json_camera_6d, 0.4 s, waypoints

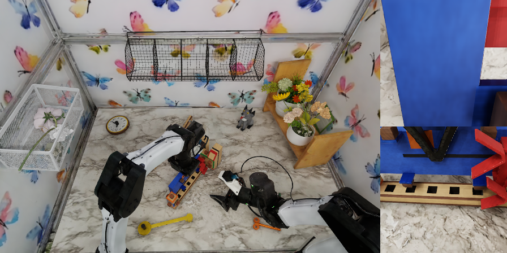R 105 232 846, -78 -7 62, 51 -65 57, 80. L -20 180 879, 5 62 78, 80 44 -40, 20. Camera 867, 0 -65 -76
{"right": {"position": [0.105, 0.232, 0.846], "rotation": [-0.359, -0.760, -0.542, 0.510, -0.646, 0.568], "gripper": 0.080}, "left": {"position": [-0.020, 0.180, 0.879], "rotation": [0.593, -0.646, 0.482, 0.804, 0.441, -0.399], "gripper": 0.020}}

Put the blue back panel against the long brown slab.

{"right": {"position": [0.105, 0.232, 0.846], "rotation": [-0.359, -0.760, -0.542, 0.511, -0.646, 0.567], "gripper": 0.081}, "left": {"position": [-0.021, 0.184, 0.883], "rotation": [0.586, -0.650, 0.484, 0.809, 0.436, -0.395], "gripper": 0.004}}
